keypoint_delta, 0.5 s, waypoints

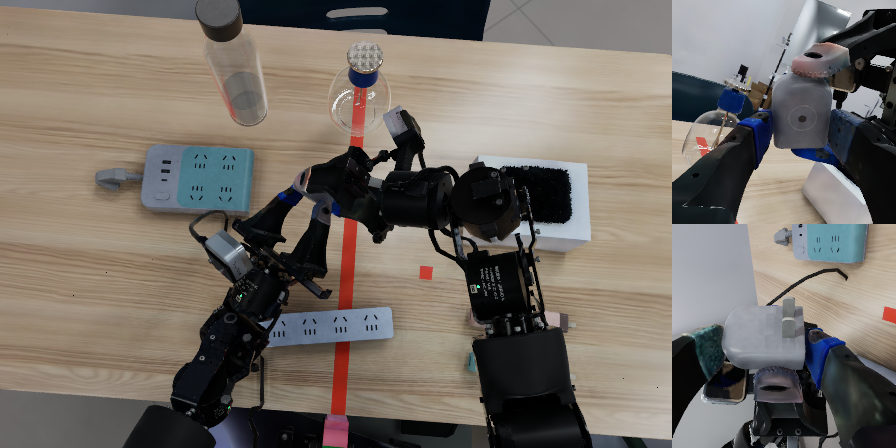R -18 571 185, -86 46 21, 44 89 -12, 46. L -18 577 181, 48 -35 80, 69 -42 -59, 36. Camera 769, 2 97 25, 100 -2 0

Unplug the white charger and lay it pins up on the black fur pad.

R501500500506511499495489501 L500500500512494490491507509
